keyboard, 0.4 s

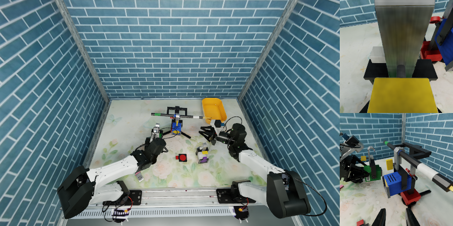R 185 667 423, -90 11 43, 43 0 90, 27. L -75 738 409, 5 50 86, 99 7 -10, 54. Camera 877, 1 77 64, 100 -1 0

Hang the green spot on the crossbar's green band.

L> d1 r4 w1 i1 x41
